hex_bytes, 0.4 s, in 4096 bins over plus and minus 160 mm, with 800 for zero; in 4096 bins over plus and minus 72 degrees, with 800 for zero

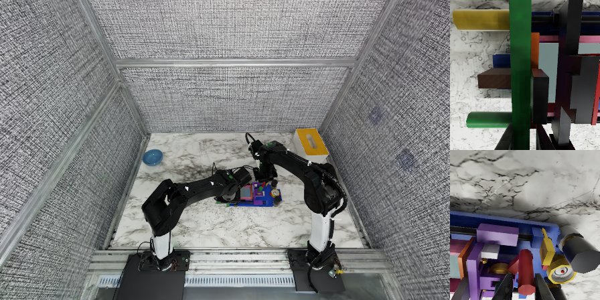R 182 810 465, 6 100 -1, 99 -6 14, 21. L 10 827 387, 1 97 23, 100 0 -2, 19. Camera 897, -1 77 64, 100 1 0

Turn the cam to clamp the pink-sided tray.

8007F58058087FD7E6C74800800800800800800FFF
